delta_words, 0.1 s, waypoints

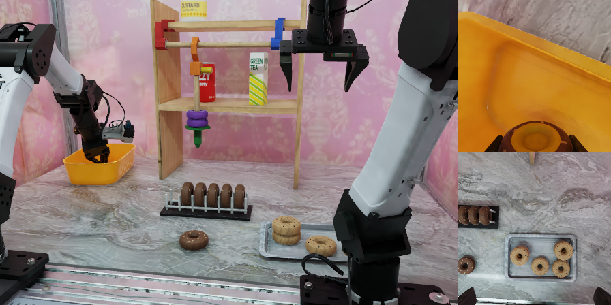R 159 55 703, 5 89 45, 99 0 -10, 95. L -377 303 1120, 7 84 54, 30 50 -81, 55. Camera 358, 0 25 97, 100 0 0

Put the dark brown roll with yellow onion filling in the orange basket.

R right 0 tipaway 0 L left 2 up 2 away 1 tipaway 1 close 13
